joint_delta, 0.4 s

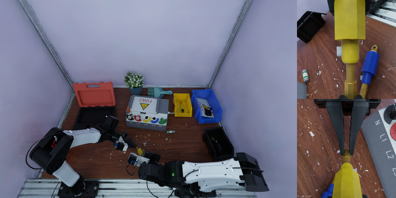R joints 87 63 38 -24 41 -5, 124 -36 147, 68 46 -58, 73 -41 54, 26. L joints -30 96 42 -5 67 92, 191 19 99, -28 -90 -33, -72 42 -55, 10. Camera -117 -69 877, 64 1 -77, 0 -100 -1

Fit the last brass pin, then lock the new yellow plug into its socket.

R501499500501501498489 L480470484526485454490
